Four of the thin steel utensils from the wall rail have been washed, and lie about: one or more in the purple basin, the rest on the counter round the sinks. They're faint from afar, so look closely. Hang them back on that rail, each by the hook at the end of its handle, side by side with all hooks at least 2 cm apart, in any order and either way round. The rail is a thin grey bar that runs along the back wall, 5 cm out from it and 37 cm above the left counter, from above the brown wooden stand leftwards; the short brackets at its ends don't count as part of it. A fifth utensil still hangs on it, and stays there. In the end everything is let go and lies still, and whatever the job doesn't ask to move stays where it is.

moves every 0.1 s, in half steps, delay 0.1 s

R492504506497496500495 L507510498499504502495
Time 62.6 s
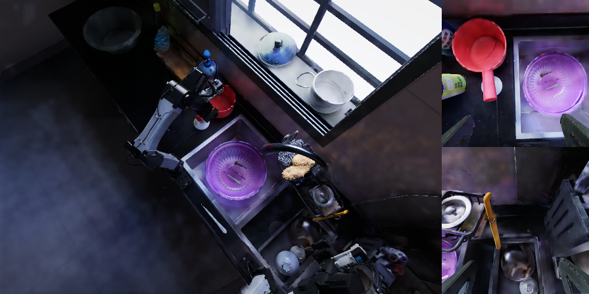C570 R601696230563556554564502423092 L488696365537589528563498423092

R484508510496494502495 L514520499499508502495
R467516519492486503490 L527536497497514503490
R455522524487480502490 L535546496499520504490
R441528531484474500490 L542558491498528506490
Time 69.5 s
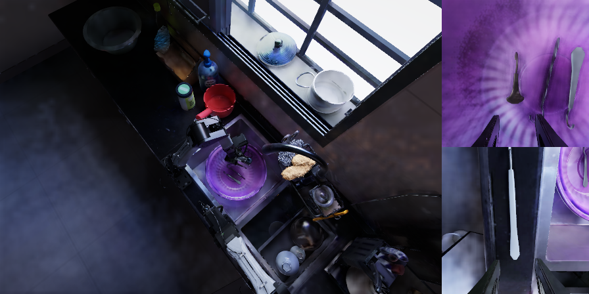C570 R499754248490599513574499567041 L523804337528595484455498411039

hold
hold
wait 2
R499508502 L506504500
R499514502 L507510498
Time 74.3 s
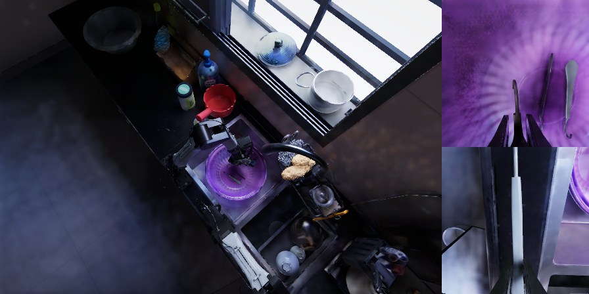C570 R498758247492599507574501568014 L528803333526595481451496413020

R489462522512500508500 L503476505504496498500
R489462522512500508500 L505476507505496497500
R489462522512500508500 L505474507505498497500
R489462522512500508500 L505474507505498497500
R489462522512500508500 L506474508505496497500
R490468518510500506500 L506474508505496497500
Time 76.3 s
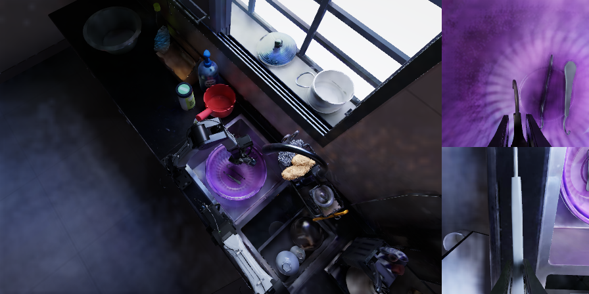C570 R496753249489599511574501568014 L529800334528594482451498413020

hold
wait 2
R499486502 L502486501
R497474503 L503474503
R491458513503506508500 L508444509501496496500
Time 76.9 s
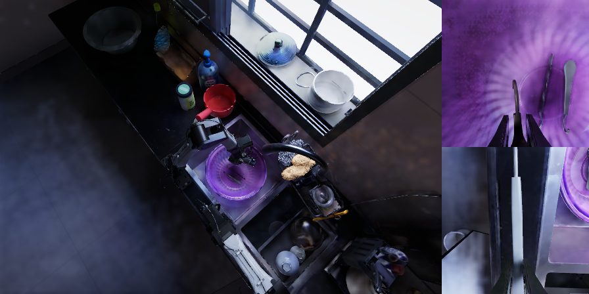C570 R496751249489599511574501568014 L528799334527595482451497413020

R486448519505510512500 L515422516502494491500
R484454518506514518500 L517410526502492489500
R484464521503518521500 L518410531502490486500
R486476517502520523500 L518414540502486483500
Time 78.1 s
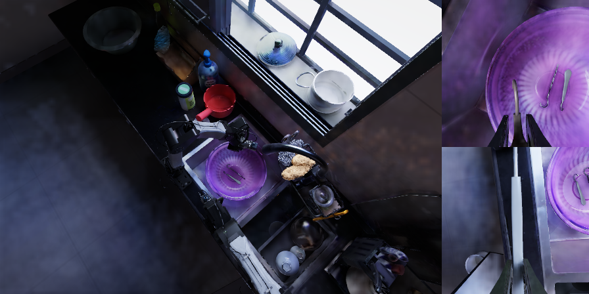C570 R489739259469592524583514554014 L529766347546588492468509406020

R494510500493514518500 L508434536499490480500
R497516497491514516500 L507434538500490479500
R495518503493514520500 L504432544498488477500
R495518506493516523500 L501418554500484473500
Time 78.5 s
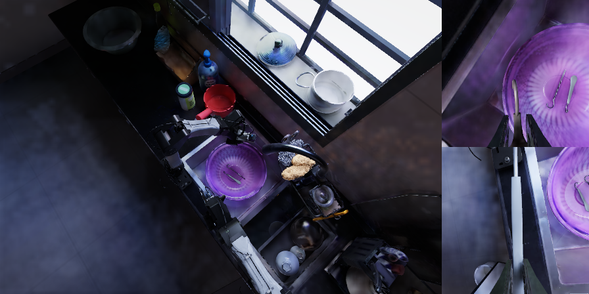C570 R488738263462588528585521548014 L528757353555584498476513404020

R498518499491514516500 L506434539500488479500
R497516497490512518500 L504432538500490479500
R496514502493514520500 L502430547501490477500
R496516505495516524500 L496416560502486473500
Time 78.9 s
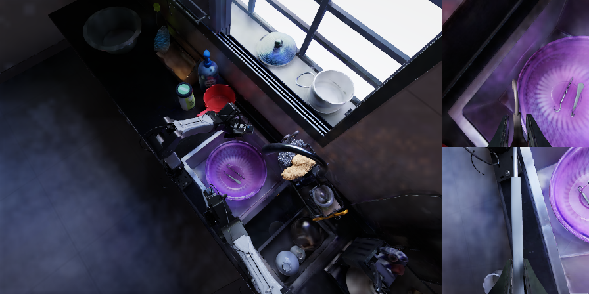C570 R486738266456584532586529543014 L525749360562579504486516402020

R500518497493512518500 L503426545501490477500
R500516497490512518500 L505424546503490476500
R497514503493512520500 L501420551503490476500
R496514507493514523500 L493412563505486473500
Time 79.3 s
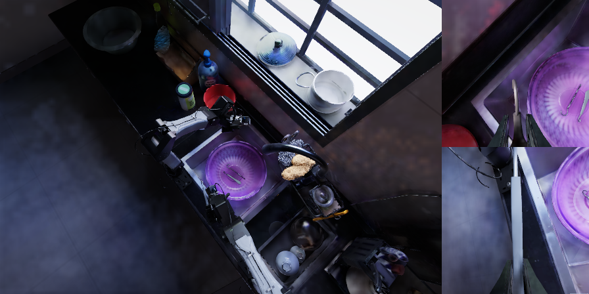C570 R485737269450579537585536537014 L523741367568573510496518402020

R501518498491512519500 L499422550507492477500
R501516498491512519500 L498422548506492478500
R500512503492512522500 L494420553507492477500
R500510506492514525500 L486410565507488474500
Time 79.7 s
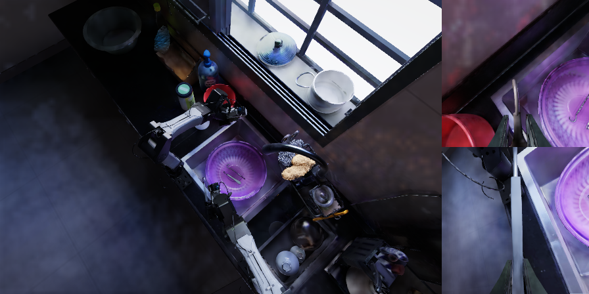C570 R484736272445573541584544532014 L520733375572567517505520402020

R501514498491510519500 L492424549506492478500
R501514498490510518500 L492422549507492477500
R500510503492512522500 L488422553508492478500
R501508508492514525500 L480412565510488477500
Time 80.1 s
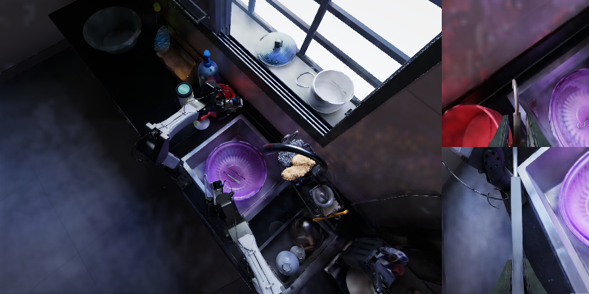C570 R484735275441567545580552528014 L516726383576561524515521403020

R504516498490510518500 L488422550510494479500
R504518498490510518500 L486424549510494479500
R502514504490512521500 L480424554508494478500
R503512508490514523500 L472414566510490477500
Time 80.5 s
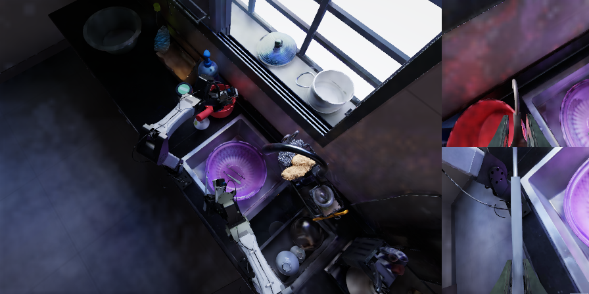C570 R483733278437560550576560523014 L511718391578554532523522405020

R504518501490510518500 L482428551509494481500
R504524501487510518500 L484436549509494481500
R503522505489510519500 L477438557509494481500
R504518511489512522500 L466432569507490480500
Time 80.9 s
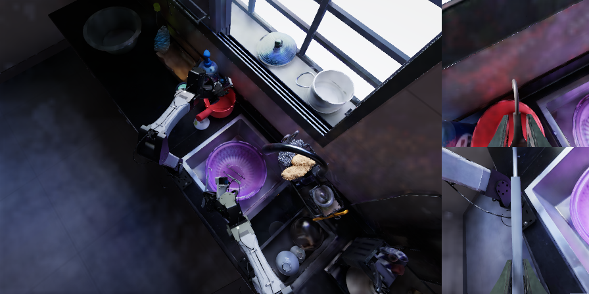C570 R483730282435552555571568520014 L506709399579546540532525408020

R506530502486510517500 L477446554506494484500
R507536504483510517500 L477458554503496484500
R506536508484510518500 L472460560503494484500
R507532514484512521500 L461452572504492483500
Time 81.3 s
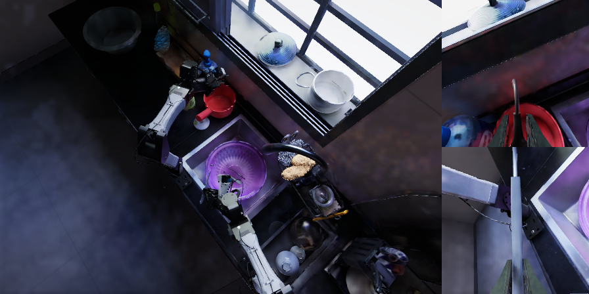C570 R483727285433544560564575517014 L500702407580538547540525412020

R506536505484508515500 L473460556503496487500
R508538507483508517500 L473462556503496487500
R508534509484510518500 L467460562505494486500
R509532514484512521500 L455458573504492483500
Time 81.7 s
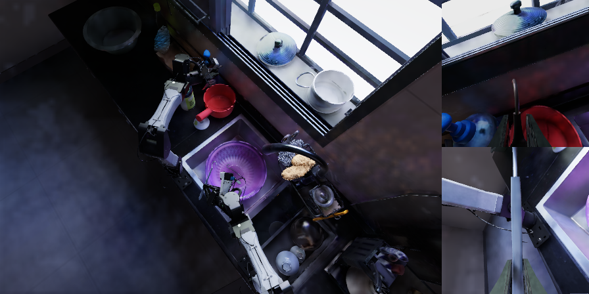C570 R483725289432537563557581513014 L494696416579532553547525415020

R509538505484508515500 L466468558503494487500
R510540506484508515500 L466472555502494486500
R511536509486510519500 L460468561505494486500
R512534513486512522500 L447464573505492486500
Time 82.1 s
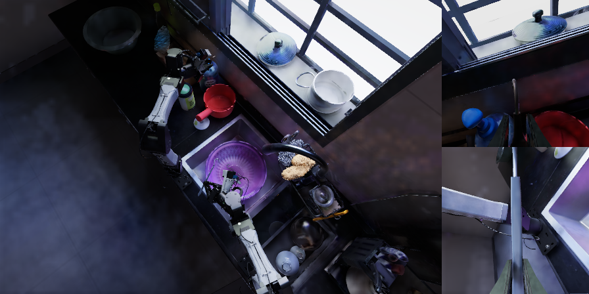C570 R484723292432530567549587511014 L487691424577525559554524419020

R512540508484508515500 L460476558502494489500
R515542507483508517500 L460478555502494489500
R515536510486510519500 L456476560503494487500
R515534513486510522500 L441470571506490484500
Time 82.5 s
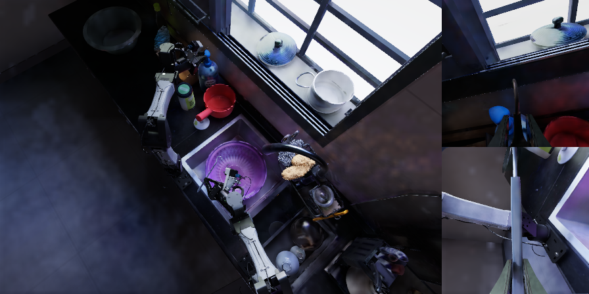C570 R484721295432522570539592509014 L479687432574519564560523424020

R513542506484508515500 L456482557503494487500
R515542507484508515500 L454488556501494487500
R518538510487510518500 L450484560503492487500
R519534514487510521500 L435478571505488486500
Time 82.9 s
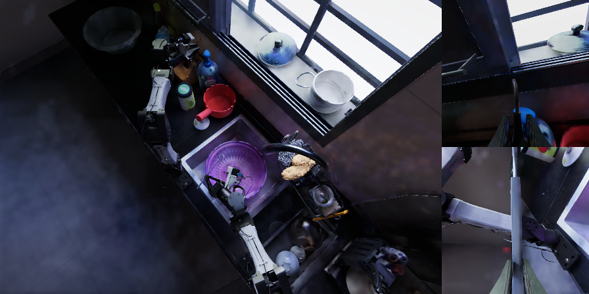C570 R485719297433515573529595508014 L471684440571512569566522428020

R519542509484508515500 L450488557502490489500
R521542510486510517500 L450490557503490487500
R522536511489510519500 L445488561505490486500
R525536514486512522500 L430486571506486484500
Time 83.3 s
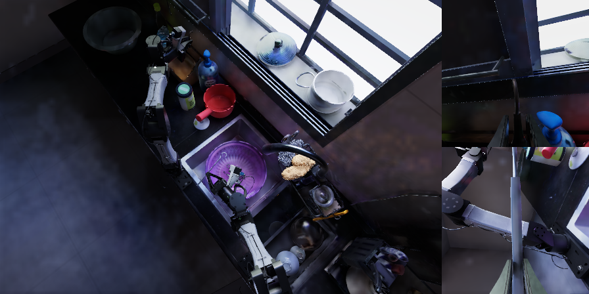C570 R486717300434507575519598508014 L463681448567505574572520434020

R523544510484510515500 L443496559501488487500
R523542510484510518500 L445500561502488486500
R526536512487512521500 L441494568506486484500
R528538514487512521500 L431492573506484484500
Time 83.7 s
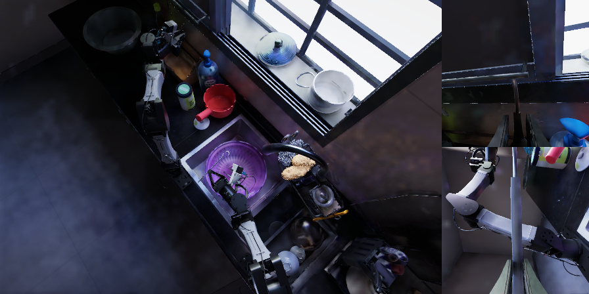C570 R488715302436499577508599508014 L455678455563497578577518439020

R529540515486512522500 L426502582503482481500
R531538516486514525500 L429504587507482480500
R526540512486512519500 L443506575504484483500
R526542512486512519500 L453516576502484483500
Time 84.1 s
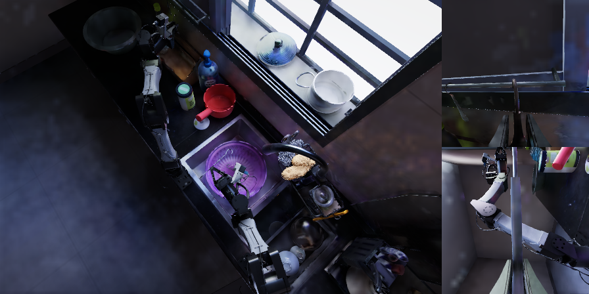C570 R491714305440491580496600508014 L447677466557489582582513445020

R528538511487510518500 L460512576505486486500
R526540510487510515500 L466510566505488488500
R526540510487508515500 L476520561501490490500
R522540508488508514500 L485520556501492493500
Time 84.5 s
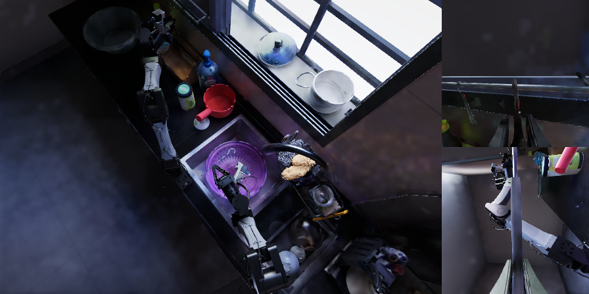C570 R493713306444486582486599508014 L443678474552484584585509449020

R522542508488508511500 L491516553502492494500
R519540506488506508500 L490518542501492496500
R517536504489506506500 L494522537500494497500
R517536504490506505500 L501522535
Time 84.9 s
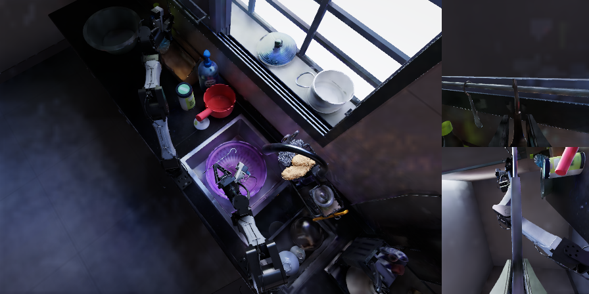C570 R494713307446484583481598507014 L442678478550482585587509451020

R516534506492506506500 L504524535
R516536506493506505500 L504526535
R516534506492506506500 L504528535
R516534506490506505500 L504528535
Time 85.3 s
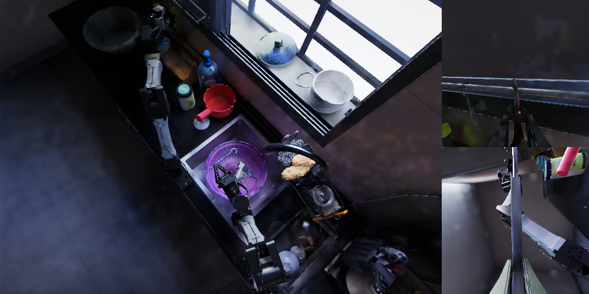C570 R494713308448482583478597507014 L443679481550482585587509451020

R516532506492506503500 L502526531
R514532505493506502500 L499524526
R513532503494504500500 L497522521
R511532502493504499500 L496520520
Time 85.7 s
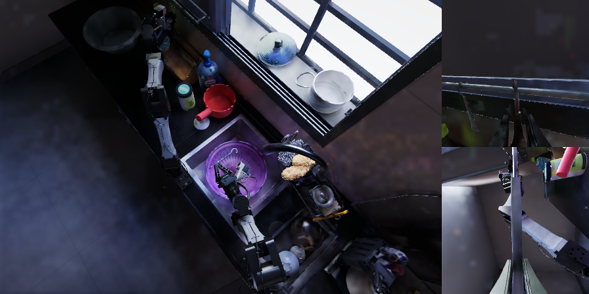C570 R495713308449482584476597507014 L444679482550482585587508451020

R511532502493504499500 L496520520
R511532502493504499500 L496520520
R511532502493504499500 L496520520
R511532502493504499500 L496520520
R511532502493504499500 L497520516
